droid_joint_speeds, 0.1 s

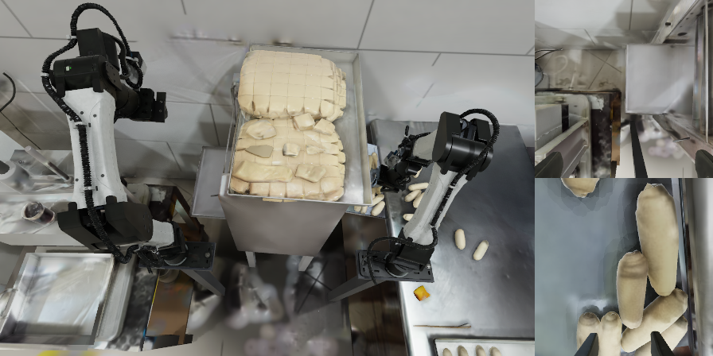R joints -14 127 57 -23 -15 0, 308 -343 71, 1 26 -96, -25 -93 -26, 36. L joints 14 77 97 -84 5 12, 273 363 487, 45 2 -89, 1 -100 -2, 94. Camera -183 43 1047, 46 2 -89, 5 -100 0

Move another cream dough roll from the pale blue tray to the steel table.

[0.05, 0.15, 0.01, 0.23, 0.01, 0.05, 0.62, 0.00, 0.00, 0.00, 0.00, 0.00, 0.00, 0.00]
